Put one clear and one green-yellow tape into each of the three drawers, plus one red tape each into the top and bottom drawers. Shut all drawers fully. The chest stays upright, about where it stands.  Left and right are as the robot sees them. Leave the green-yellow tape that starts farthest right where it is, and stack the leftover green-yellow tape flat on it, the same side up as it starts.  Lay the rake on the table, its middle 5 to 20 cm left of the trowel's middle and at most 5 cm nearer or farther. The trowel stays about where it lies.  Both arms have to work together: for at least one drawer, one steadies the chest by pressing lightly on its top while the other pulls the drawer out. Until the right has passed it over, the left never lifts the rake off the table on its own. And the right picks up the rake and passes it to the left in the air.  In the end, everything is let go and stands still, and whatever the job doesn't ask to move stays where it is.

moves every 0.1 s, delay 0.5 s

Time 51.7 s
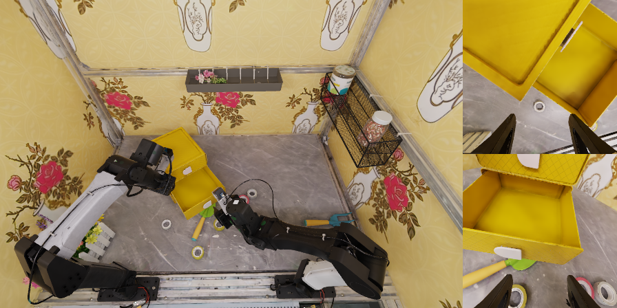C550 R487689349448551569572484567061 L437669354509592538594504467066

R518518509490473481500 L519507480504498495500
R518516509490472483500 L521508481504498495500
R518515509489472485500 L522508482504497494500
R519514508489471486500 L523509482504497494500
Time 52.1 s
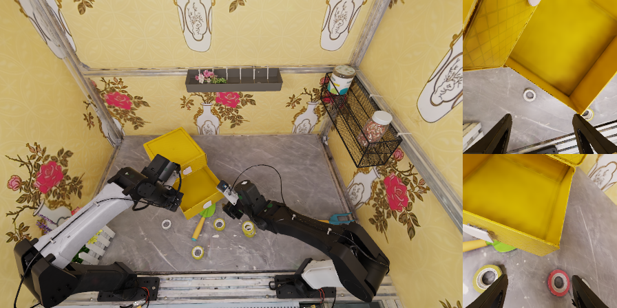C550 R494691356451565558557475578069 L442677343507595532593505464070

R519514507488471488500 L523510482503497493500
R520515506488471489500 L524510483503497493500
R520515505487471490500 L525512483502497493500
R521515504486471491500 L527514482501497493500
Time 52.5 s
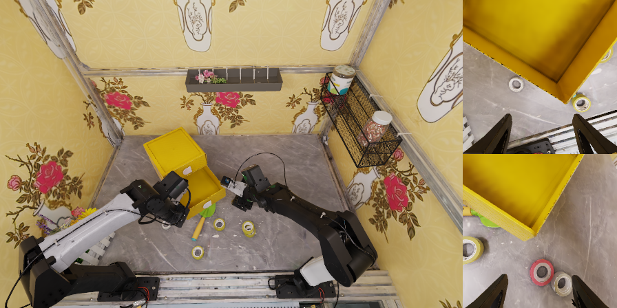C550 R502695362455578543536472589069 L447685333504597525592506461070

R520514502486472493500 L526514483501497493500
R518512499486475495500 L525512486501497493500
R515511495486478496500 L524507489501496492500
R509508491488484499500 L520501495502496491500
